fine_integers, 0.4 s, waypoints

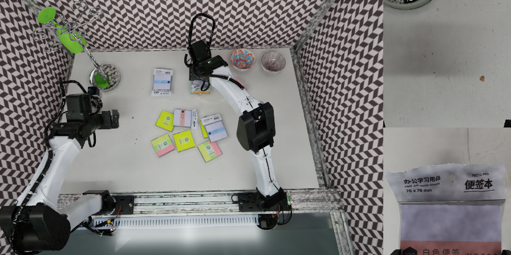R 530 -85 109, 53 -2 -85, -5 -100 0, 76. L 327 305 137, 56 0 -83, 0 -100 0, 94. Camera 3 -25 891, 34 0 -94, -2 -100 0
52968,-8529,10935,30080,-782,8635,7564,32741,30506,13727,-30021,89,-9169,9414

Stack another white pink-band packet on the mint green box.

52801,-8177,9993,30124,-551,8485,6540,32752,30507,13730,-30014,84,-9170,9460
